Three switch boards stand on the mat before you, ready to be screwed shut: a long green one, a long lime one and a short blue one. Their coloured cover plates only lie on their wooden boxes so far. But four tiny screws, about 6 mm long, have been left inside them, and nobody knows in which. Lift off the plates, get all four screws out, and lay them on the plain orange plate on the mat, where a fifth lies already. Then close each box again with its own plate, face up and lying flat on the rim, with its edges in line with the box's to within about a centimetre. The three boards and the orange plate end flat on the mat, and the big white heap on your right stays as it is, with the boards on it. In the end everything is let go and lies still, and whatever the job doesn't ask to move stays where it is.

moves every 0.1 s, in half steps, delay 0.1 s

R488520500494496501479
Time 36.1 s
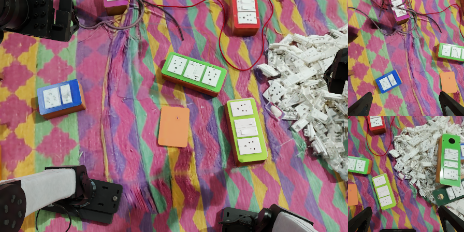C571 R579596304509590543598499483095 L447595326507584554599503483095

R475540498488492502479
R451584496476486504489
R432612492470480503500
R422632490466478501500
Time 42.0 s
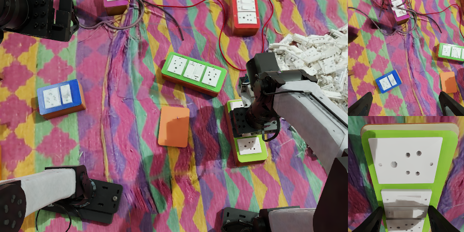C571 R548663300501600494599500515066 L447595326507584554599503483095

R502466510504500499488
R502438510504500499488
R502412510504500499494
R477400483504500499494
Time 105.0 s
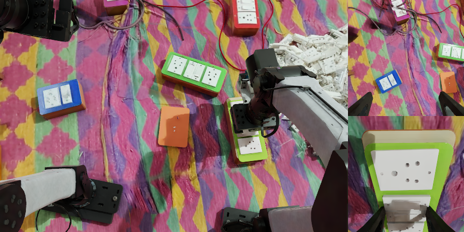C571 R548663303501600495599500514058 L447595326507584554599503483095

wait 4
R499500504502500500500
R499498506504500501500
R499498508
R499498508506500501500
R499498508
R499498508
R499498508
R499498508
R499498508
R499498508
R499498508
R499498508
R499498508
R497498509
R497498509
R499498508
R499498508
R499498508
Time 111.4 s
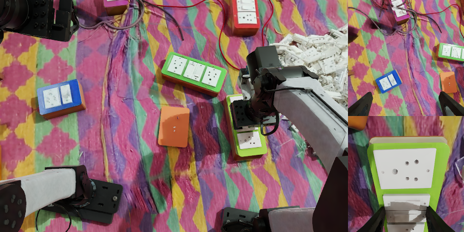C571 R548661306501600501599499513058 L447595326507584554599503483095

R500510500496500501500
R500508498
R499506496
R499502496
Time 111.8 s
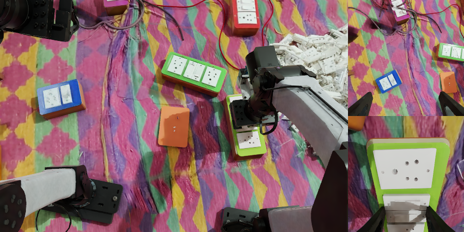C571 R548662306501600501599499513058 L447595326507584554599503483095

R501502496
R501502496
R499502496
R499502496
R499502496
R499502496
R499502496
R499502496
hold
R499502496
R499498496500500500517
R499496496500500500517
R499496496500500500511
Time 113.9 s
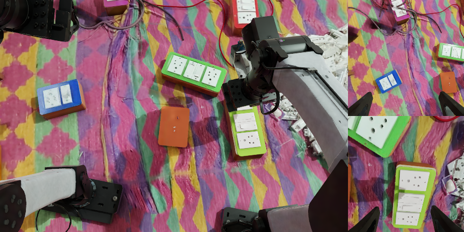C571 R541648317500600508595498530074 L447595326507584554599503483095

R406500583498400502500
R403490590503398508500
R399484595506396511500
R409500579502402512500
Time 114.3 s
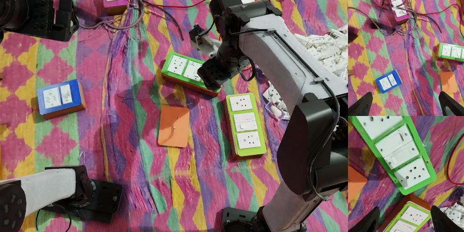C571 R526648333497600508571496570074 L447595326507584554599503483095

R417516564498410510500
R445540525493436507500
R469554497493460505500
R484546478493478505500
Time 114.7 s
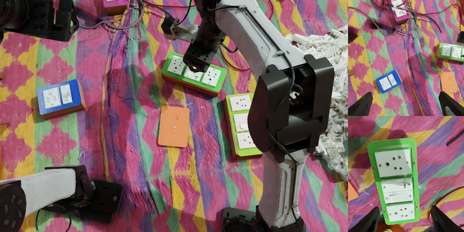C571 R516650345491599509542496591074 L447595326507584554599503483095

R487540484495488507500
R485526492499492508500
R485516496499494508500
R487512494499494506500
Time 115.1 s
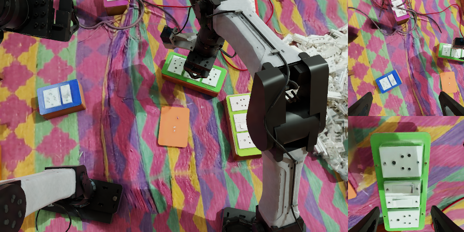C571 R516655343491599505535498594074 L447595326507584554599503483095

R487512492499496506500
R487512492499496506500
R489512492497496507500
R489506494499496506500
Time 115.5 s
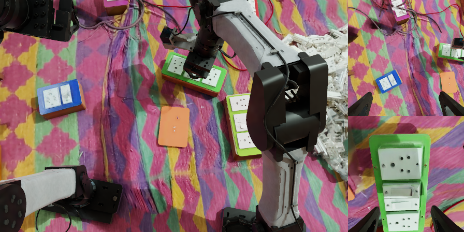C571 R516657343490599505535498594074 L447595326507584554599503483095

R491500497
R493500497
R496496499
R498494500
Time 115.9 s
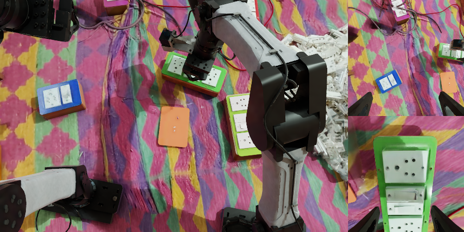C571 R515658342488599504533500594074 L447595326507584554599503483095

R500494500
R502494500
R502496500
R502496500
R502494500
R502494502
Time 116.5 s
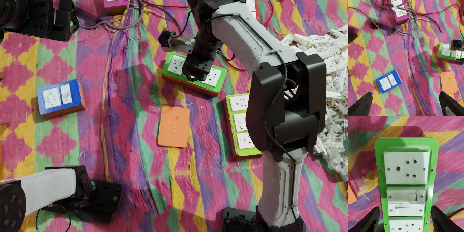C571 R514658342488599504533500594074 L447595326507584554599503483095

R502494502
R501498504
R499502504
R499508504
R497516505
R498520502
R496520503
R496522503
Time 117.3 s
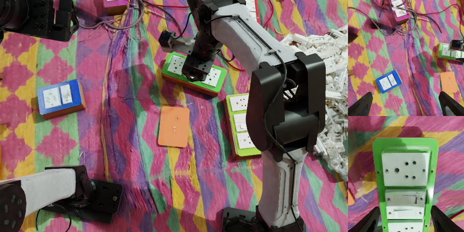C571 R514659342487599505533499594074 L447595326507584554599503483095

R496522503
R498520502
R498516500
R498514500
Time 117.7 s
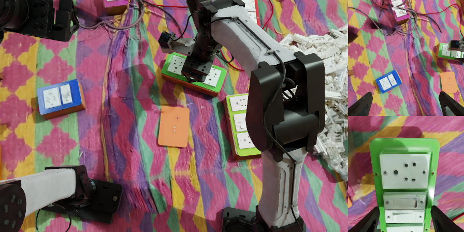C571 R514660343487599506533499594074 L447595326507584554599503483095

R500514498
R500514498
R500514498
R500514498
R500514498
R502514498
R502512498
R502508500
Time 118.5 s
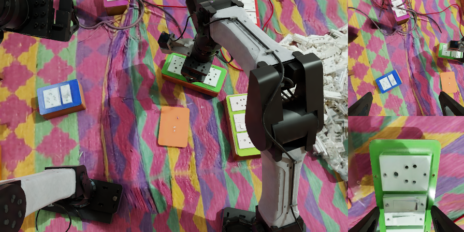C571 R513661343487599506533499594074 L447595326507584554599503483095

R502506500
R502506500
R502506500
R502506500
R502506500
R502504500
R502504500
R502504500
R502504500
R502504500
R502504500
R502504500498500498494 L500500500500500500460
R502504500498500498494 L500500500500500500460
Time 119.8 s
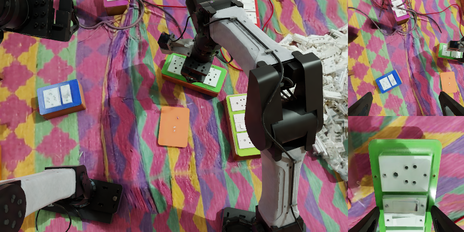C571 R513661343487599506533499594074 L447595326507584554599503483095

R502502502500500498488 L500500500500500500460
R503502504500500498488 L500500500500500500464
R506482501500500498488 L514512502496510501474
R510460500500498498488 L531524505494520501492
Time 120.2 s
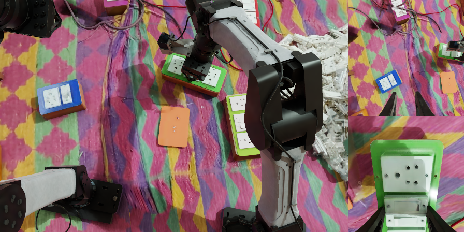C571 R513661342486599505533500594058 L447595326507584554599503483024

R517428495500498498489 L563554513486544504500
R523400490502498498494 L594580518479566507500
R558390459504504497494 L613598525475582510500
R595390433506508499494 L622602528478588512500
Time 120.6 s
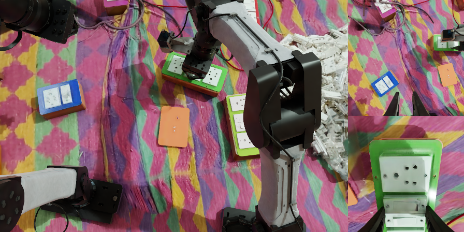C571 R514659342488599501533503594056 L455602327514588545593504463020

R633394402508514499504 L624600527482590513500
R646392394512516500500 L623600525484592515500
R642402395516514501500 L623600523486594516500
R636416396516510501500 L621600524487594518500
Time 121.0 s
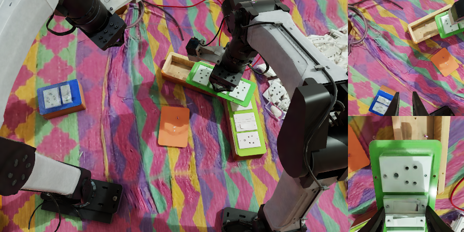C571 R533651327489599499543506590056 L472618332523594524567503426020

R632426397516508500500 L621594526491594520500
R629430395514508500500 L620586530497594519500
R614436399512506500500 L614584529501594522500
R598440402510502500500 L608586528502592526500
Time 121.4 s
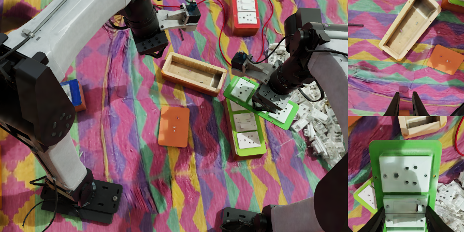C571 R554645314489599503553503585056 L489632336521598506530500405020

R566450419508496501500 L593580524504584526500
R544456432508494501500 L578574518504576524500
R515462455508490501500 L548556509501560522500
R499464468508490501500 L531540505501546520500
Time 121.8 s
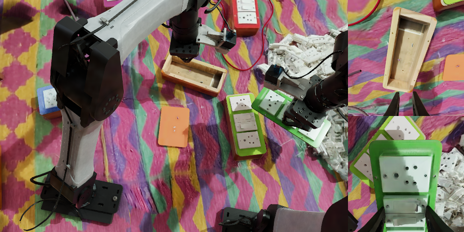C571 R569642303490599505558502581056 L507646342513599501487503401020

R490464477508490501500 L508524497499530516500
R489464479508494501500 L494516489496518515500
R489464479508494501500 L486512486494510513500
R491464481508496501500 L486510486494506511500
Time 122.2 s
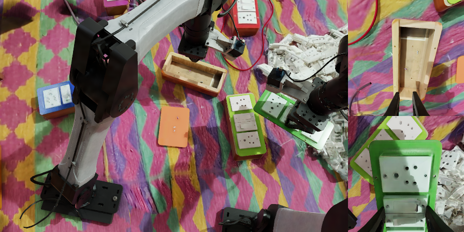C571 R570642301489599504556502583056 L513649345510599504470506405020

R491468483508496501500 L487510484492506511500
R492476489506498501500 L487510484492504511500
R495488495 L490510485493504509500
R498496498 L492510487493502507500
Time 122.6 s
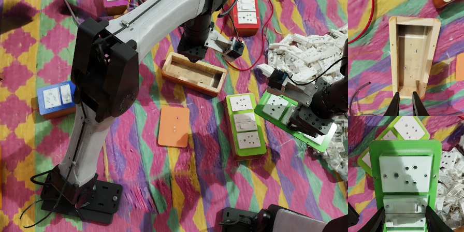C571 R569638299490599507555500584056 L512649345508600503469505405020

L495506491497502505500
L495504495
hold
hold
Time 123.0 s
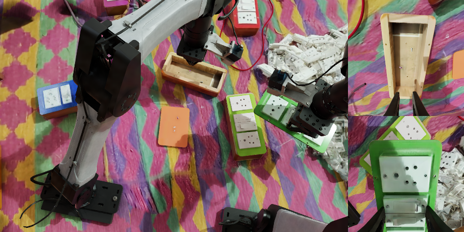C571 R569637298489599507555500584056 L511650343505600500467502406020

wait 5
L500500500500488498500
L498502500500476498500
L498500502500448498500
L499500506499424496500
L500498510501406494500
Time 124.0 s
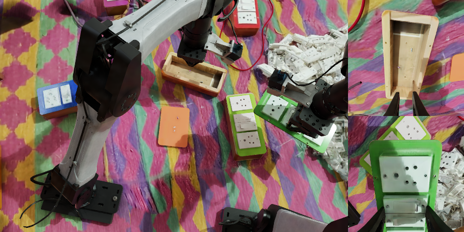C571 R569637298489599507555500584056 L511651343504600500474501403020

L500498510501394494500
L502498510503388493500
L504494516505386491500
L505492517509384491500
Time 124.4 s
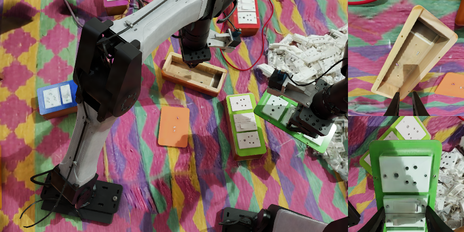C571 R569637298489599507555500584056 L511652340502600501523501403020

L505490521510384488500
L504488524510382488500
L506480525514382488500
L506488527516396487500
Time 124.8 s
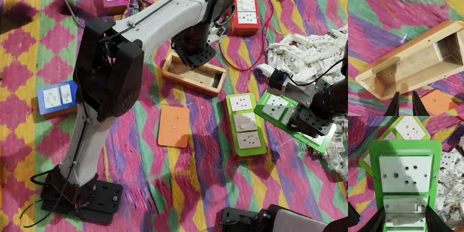C571 R569637299489599508555500584056 L512655339498600503568503427020

L504500528517410489500
L506510527515438490500
L509516531514460488500
L509504531515476490500
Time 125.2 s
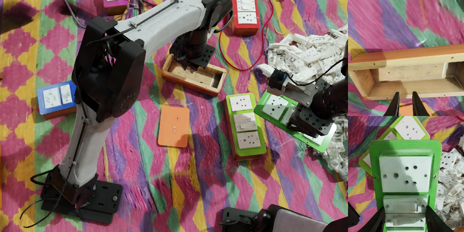C571 R569637299489599508555499584056 L513660339496600503590505456020

L509492529515484490500
L509482531515488490500
L506482527513490490500
L504480526513492492500
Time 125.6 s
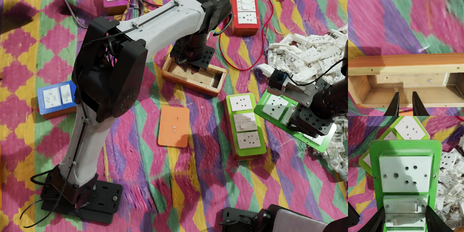C571 R569637299489599508555499584056 L514662339497600505592504461020

L504480524511492492500
L503478522511492492500
L501478518509494495500
L500484512506496497500
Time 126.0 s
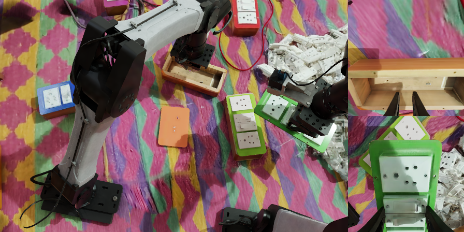C571 R569637299489599508555499584056 L515662341499600507593503463020

L499494504
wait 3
L500516502
L499528504
L499542504
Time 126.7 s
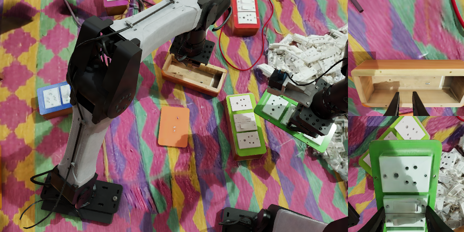C571 R569637299489599508555499584056 L515660342501599510594503465020

L496554503498498500500
L496556501
L498554502
L502542502
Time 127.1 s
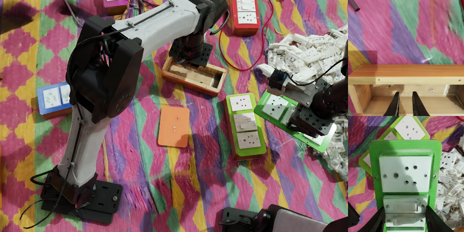C571 R569637299489599508555499584056 L514664343501599511594503466020

L502536500
L500534498494500503500
L497534494495500505500
L497534492493500505500
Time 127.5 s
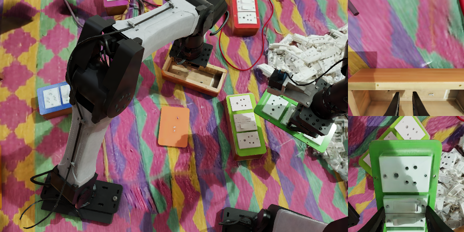C571 R569637299489599508555499584056 L515665344502599512594502466020

L497534492493500505500
L495532493493500505500
L497524494494502503500
L499510496
